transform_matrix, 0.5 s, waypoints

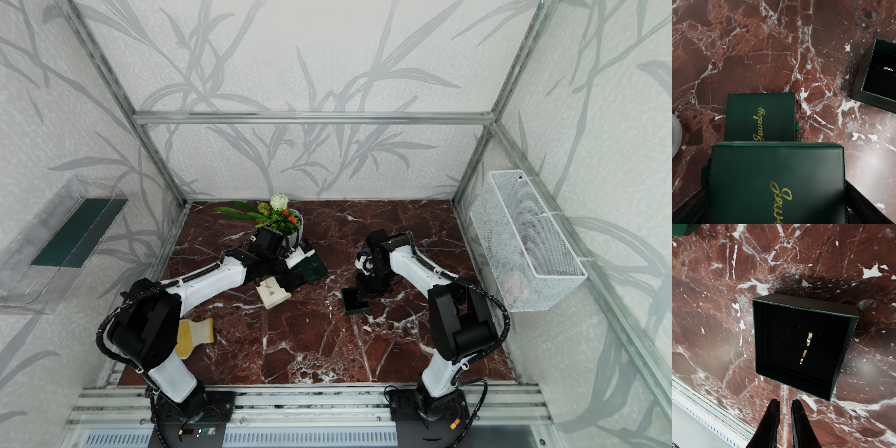R 271 -145 77, -10 37 -92, 20 -90 -38, 11. L 354 52 100, 35 -50 -79, -85 -52 -6, 85. Camera -115 -59 905, 63 -1 -77, -1 -100 0
right matrix: 0.973 0.205 -0.103 0.271 0.229 -0.900 0.371 -0.145 -0.017 -0.385 -0.923 0.077; gripper: 0.011
left matrix: 0.382 -0.853 0.354 0.354 -0.695 -0.518 -0.498 0.052 0.609 -0.056 -0.791 0.100; gripper: 0.085

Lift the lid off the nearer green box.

right matrix: 0.983 0.183 0.033 0.284 0.179 -0.979 0.101 -0.136 0.051 -0.093 -0.994 0.079; gripper: 0.014
left matrix: 0.370 -0.858 0.357 0.349 -0.683 -0.511 -0.522 0.050 0.630 -0.050 -0.775 0.106; gripper: 0.082
